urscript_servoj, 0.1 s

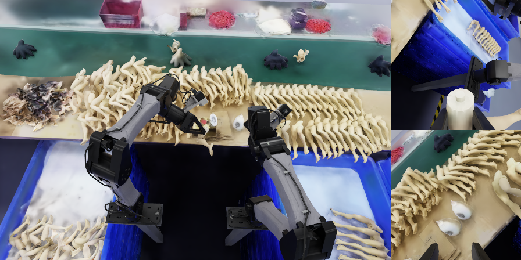R joints 13 54 49 -34 29 50, 298 -236 227, 77 -30 -56, -57 -71 -41, 35. L joints -21 93 82 -67 57 24, 250 -13 226, -20 -82 -54, -69 -27 67, 23. Camera -192 -5 951, 52 1 -85, 4 -100 1
servoj([0.2350, 0.9420, 0.8629, -0.5977, 0.5022, 0.8799]) # right
rq_move(159) # right
servoj([-0.3627, 1.6212, 1.4254, -1.1624, 1.0035, 0.4181]) # left
rq_move(192) # left

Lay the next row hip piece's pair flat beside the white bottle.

servoj([0.1375, 0.9841, 0.8405, -0.5052, 0.4612, 0.8258]) # right
rq_move(156) # right
rq_move(255) # left
